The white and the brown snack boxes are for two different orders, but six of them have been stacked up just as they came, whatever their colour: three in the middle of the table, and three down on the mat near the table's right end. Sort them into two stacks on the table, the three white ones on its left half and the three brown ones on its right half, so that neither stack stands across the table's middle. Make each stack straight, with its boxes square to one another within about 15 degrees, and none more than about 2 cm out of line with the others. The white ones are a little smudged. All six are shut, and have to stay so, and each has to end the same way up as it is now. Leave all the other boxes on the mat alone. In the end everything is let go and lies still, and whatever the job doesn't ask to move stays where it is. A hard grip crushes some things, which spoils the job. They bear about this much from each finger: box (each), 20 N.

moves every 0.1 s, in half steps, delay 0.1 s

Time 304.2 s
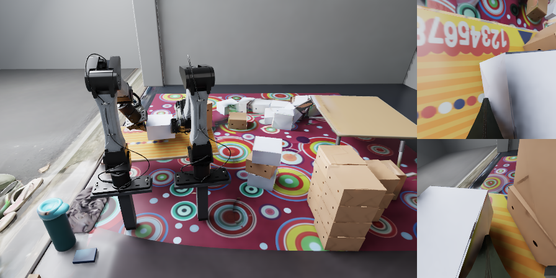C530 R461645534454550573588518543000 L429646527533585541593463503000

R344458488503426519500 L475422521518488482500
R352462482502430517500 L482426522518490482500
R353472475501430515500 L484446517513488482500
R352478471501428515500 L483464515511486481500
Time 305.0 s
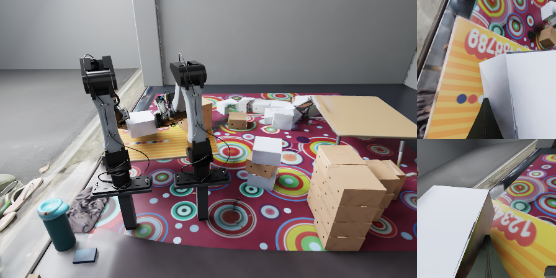C530 R435644542430548553568522570000 L406644526519584550589463528000

R400498447498442514500 L521506510504498482500
R419500445498448514500 L533506513504502482500
R429498448500454513500 L539504516507504483500
R434504448500456513500 L541506515507504483500
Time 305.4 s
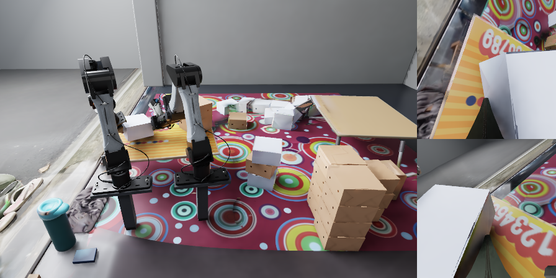C530 R429648543426549546561523576000 L401648525516585551586463535000

R438502448498456514500 L543504514507506483500
R439498450498458514500 L542498517510506484500
R443496453500458513500 L543496519510506484500
R445496452500460513500 L543496519509506482500
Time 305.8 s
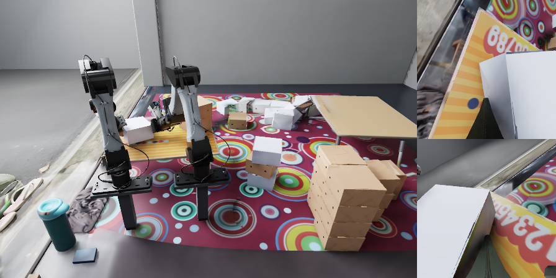C530 R428652543424549544559523577000 L401652524514585551585464537000

R445498453497460513500 L543496519507506483500
R447494453497462513500 L543492519508508485500
R449490452497464513500 L543488519510510484500
R451490451497464513500 L544484521510510484500
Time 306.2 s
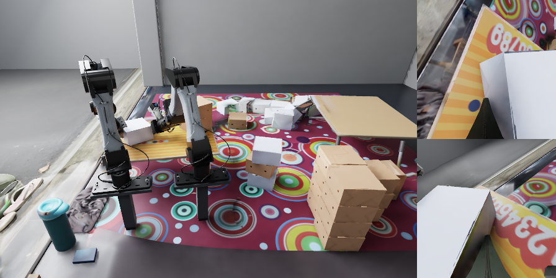C530 R428653543423548542557523579000 L401654524513585551584464539000

R451490451497466513500 L545484518508510485500
R451490451497466513500 L545484518508510485500
R451490451496466511500 L545484518508510485500
R451490451496466511500 L545484518508510485500
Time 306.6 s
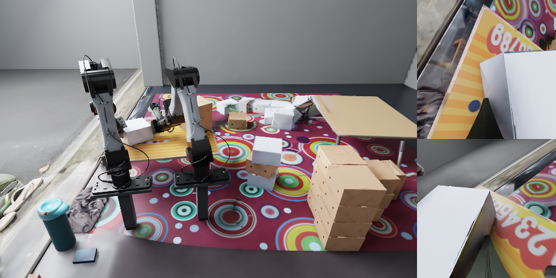C530 R428653543423548542557522579000 L401654524513585551584464539000

R451490451496466511500 L545484518508512485500
R451490451496466511500 L546484520508512485500
R468492476499476507500 L529488513506506490500
R487494500503488501500 L512492505504502496500
R501496520505496497500 L499494498502498499500
R508476530509498500500 L491476500504500500500
R515454535512498501500 L485456501508500503500
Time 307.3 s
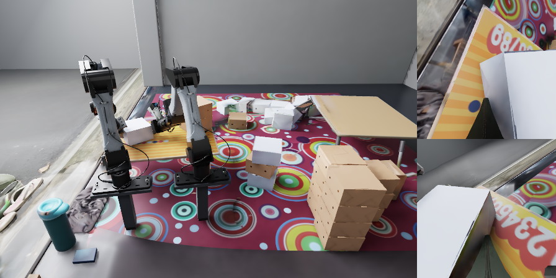C530 R428653544423548542556522580000 L401654524513585551584463539000

R517418534512498501500 L479420502511502504500
R513380531515496504500 L474384511514502506500
R512344532521494507500 L485360523518500509500
R513336531524494508500 L499356530518500509500
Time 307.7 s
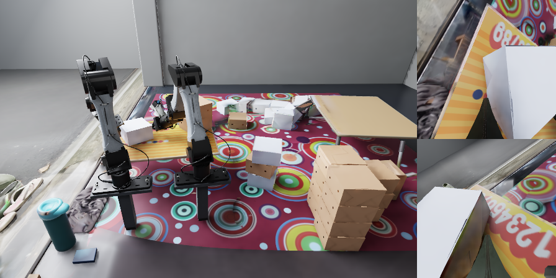C530 R432648546425552541558523578000 L399647521515586549583462541000

R526354521518496504500 L519368524513502507500
R535370512513498503500 L530378525512502505500
R542376508512500501500 L541386524510506506500
R546378506512504501500 L542392521510506506500
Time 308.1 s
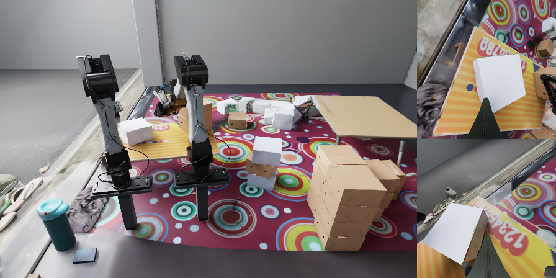C530 R437632547426552542560523577000 L402632522516585550584462538000

R552382501512504501500 L546396520510506506500
R557386498512506501500 L550400515510508506500
R565396496511506499500 L557410512510508506500
R569406495511504499500 L564416511512508505500
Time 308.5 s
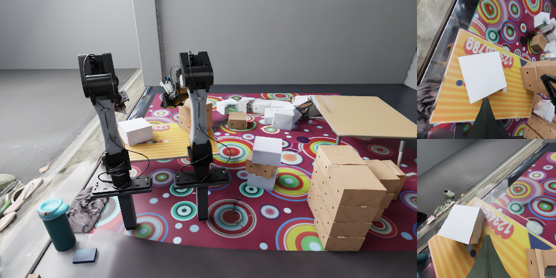C530 R448621545430556545566525571000 L411621524520585549587462532000

R555420497512502501500 L551432508510504506500
R556428496512502501500 L552438505509504504500
R562436489508502498500 L558444504509504504500
R564436490510502497500 L563446504508504503500
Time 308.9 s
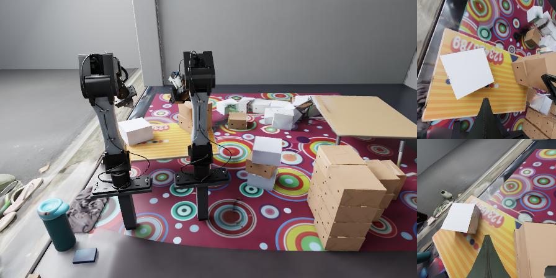C530 R459616544434559547571526566000 L421616524523585547589462526000

R568436493513502498500 L565450505508504503500
R570442492513500498500 L568454506508504503500
R573448490510502497500 L572460506508504503500
R574454492508500498500 L573464508508504503500
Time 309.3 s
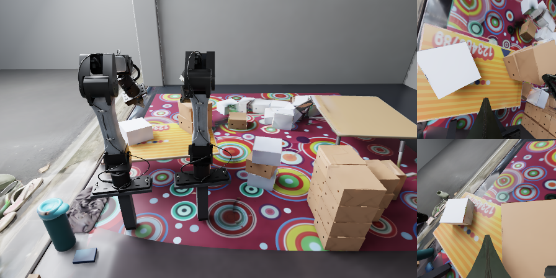C530 R472615541439563548576528559000 L433615524526585545590462520000

R575460494508500498500 L572470511507504501500
R576466496508500498500 L573474517507504501500
R551470499510498497500 L551476517
R552478501508498498500 L553482516504500503500
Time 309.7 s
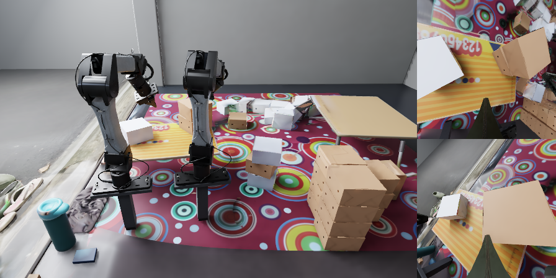C530 R486614539443566549580529553000 L446614524530585543591461513000

R561482496504500498500 L562482516504500503500
R579486496501504497500 L578482517505504502500
R561482501 L562482516507502501500
R561482501505498497500 L559482515507502501500
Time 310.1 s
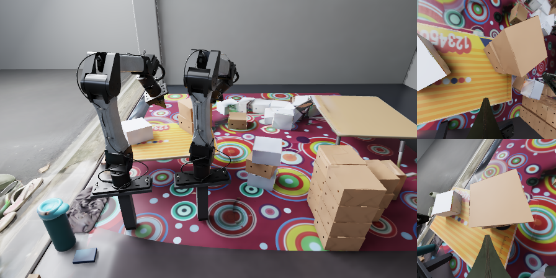C530 R497615537447569549583531547000 L457616525532586540592462509000

R565484496504500498500 L566484516505502502500
R580486496503504496500 L580486516504504500500
R563484500505500497500 L564484515506502499500
R562486498504500496500 L561484514506502499500
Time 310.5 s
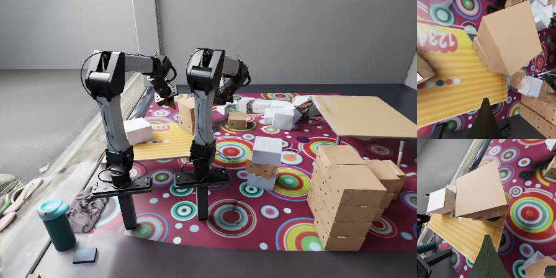C530 R509617534449572548585533541000 L468617525534586537592462504000

R569490495502502495500 L568484515507502501500
R583494492501504493500 L581488515506506499500
R570494496503502492500 L564488513506504499500
R569496495501502493500 L564488513506502499500
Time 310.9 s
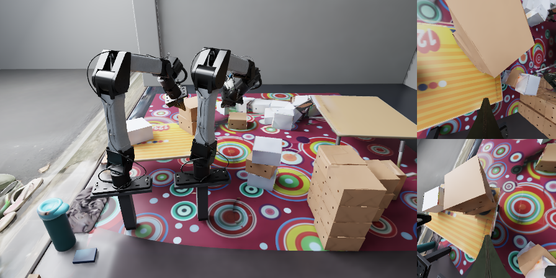C530 R521618533453574548587533535000 L479619525536587534592461499000

R572496491500504496500 L573488513506504499500
R586500488497506495500 L589490512506506499500
R570498492500504496500 L570490510504504500500
R569500490499502494500 L568492511506504499500
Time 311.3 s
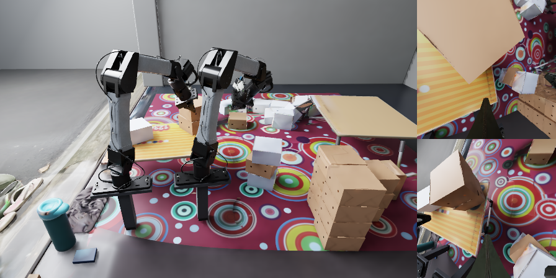C530 R532621530456576547589534529000 L490622525538587531592461494000

R572502488500504496500 L573492513506504499500
R584504485497506495500 L588496510506506499500
R568502488498504496500 L572494506506504499500
R567504487498504496500 L572496504506504499500
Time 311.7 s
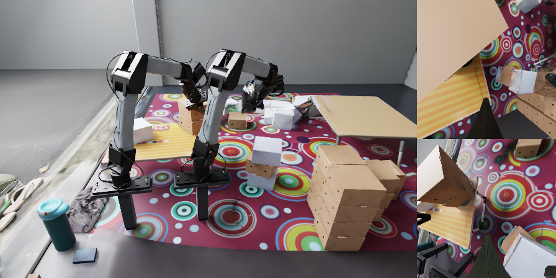C530 R544623527459579546591535522000 L501625525540587528592462489000

R572506484498504496500 L575496507506504499500
R583510479496508497500 L588500505506506499500
R567508482498506496500 L572498502506504499500
R564510481496504497500 L571500498506504499500
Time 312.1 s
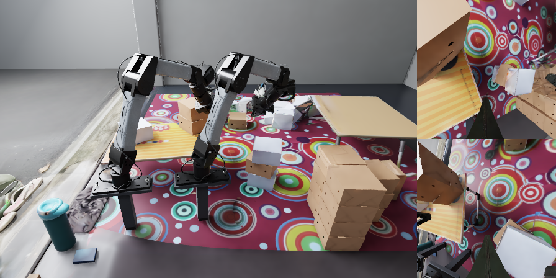C530 R556627524461581545592536515000 L513628524541587526591462484000

R565510479496504497500 L576500500505506497500
R579516474496508497500 L586506497505508497500
R564514475496506497500 L572504496504506498500
R561516474495506498500 L570508492504506498500
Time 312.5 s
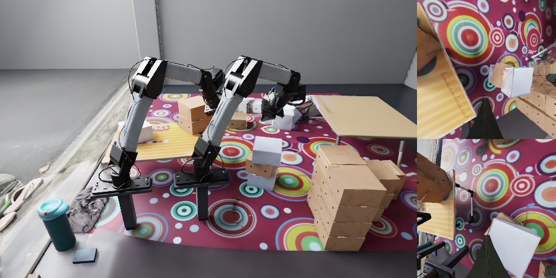C530 R566631520464583543593536508000 L523632523542588523590462479000

R562518471496506500500 L575508489505506497500
R572524466496508500500 L583516483504508498500
R557520471496506500500 L566510485504506498500
R554522469496506500500 L564514486504506498500
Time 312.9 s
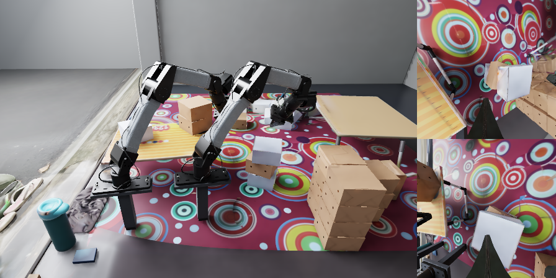C530 R576636515465584541593538501000 L533637521543588520589462474000

R554524469496508500500 L567516487504508498500
R559530466496508500500 L574520483504510498500
R547524468496508502500 L560518481504508498500
R538522472496506502500 L549514482504506498500
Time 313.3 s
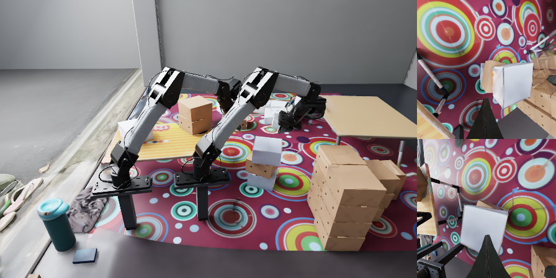C530 R585642509467586539592538494000 L542643518544588517587462470000

R531516478498504501500 L546506488505506497500
R530514480498504501500 L547504490504506496500
R526514480 L543504487505506497500
R523510484500504500500 L538502487505506497500
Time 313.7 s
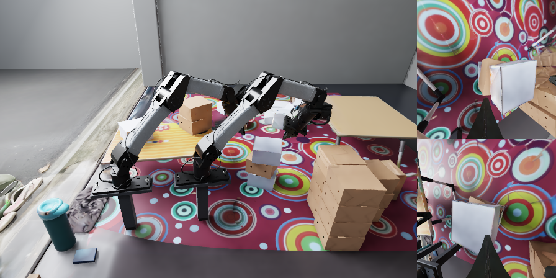C530 R589646506467587538591539489000 L547648516544589515587463467000

R520506486 L536498491505504497500
R519504488500502500500 L532494493504504496500
R520504490 L530494494504504496500
R517506489501502502500 L532494493505504497500
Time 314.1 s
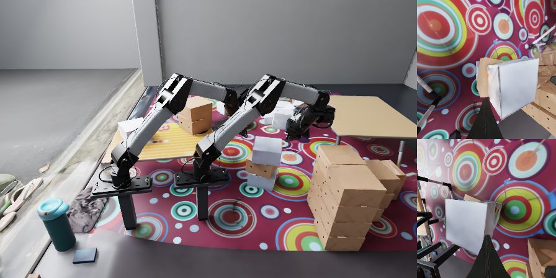C530 R592648503468587537591539487000 L549650515544589514586463466000

R514506488 L533496490505504497500
R513502491 L529494490505504497500
R509498496 L523490493504504498500
R506494499 L519486497
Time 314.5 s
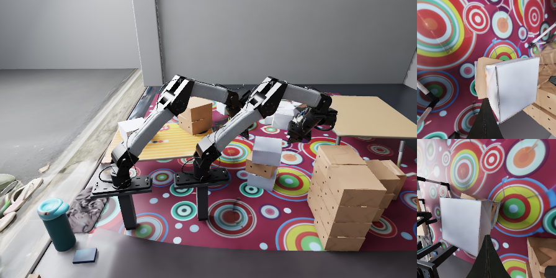C530 R593650502468587537591540485000 L551651514544589514586463465000

R504492500 L519486497
R506494499 L515488495
R506494499 L513488496
R504496500 L511492495
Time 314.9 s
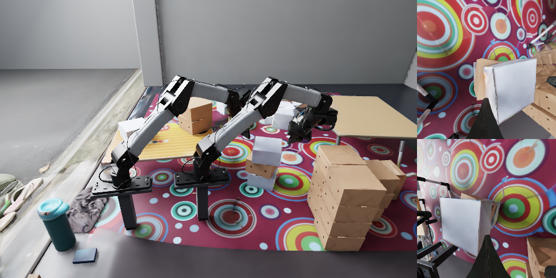C530 R594650502468587537591540485000 L552651515545588514585462464000

L507496496
hold
hold
hold
